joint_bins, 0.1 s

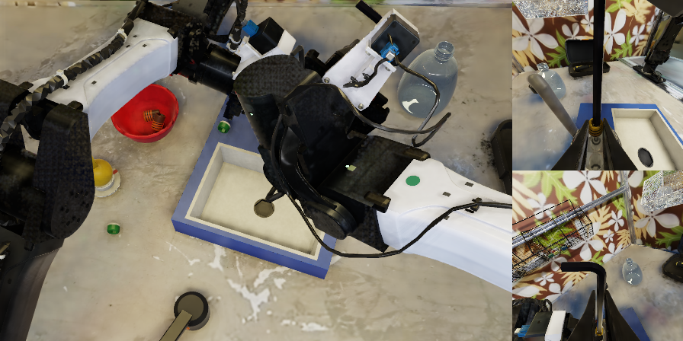R joints 47 93 68 -1 72 49, 385 -115 270, 89 -43 -15, -45 -80 -39, 11. L joints -24 144 124 -47 75 66, 416 -59 134, -32 -92 -24, -95 33 1, 18. Camera 4 0 696, 48 0 -88, 0 -100 0

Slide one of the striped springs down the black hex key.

128 129 127 130 128 128 0 128 128 128 128 128 128 44
